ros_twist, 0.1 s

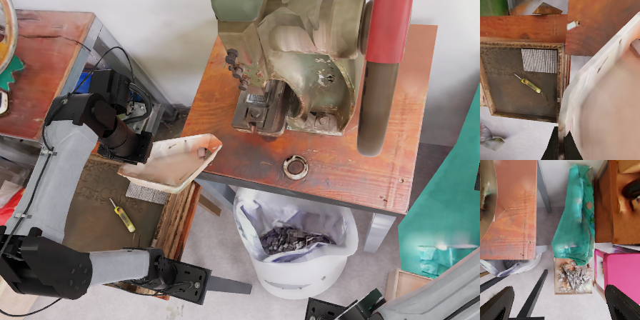R 276 -391 320, 46 -2 -89, -2 -100 1, 92. L 236 291 182, 4 18 -98, 3 -98 -18, 5. Camera 43 -188 870, 29 32 -90, 25 -93 -25

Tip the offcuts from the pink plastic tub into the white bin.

right_twist: {linear: {x: 0.000, y: 0.000, z: 0.000}, angular: {x: 0.00, y: 0.00, z: 0.00}}
right_gripper: {position: 0.092}
left_twist: {linear: {x: -0.051, y: -0.080, z: 0.004}, angular: {x: -0.09, y: 0.17, z: -0.07}}
left_gripper: {position: 0.000}
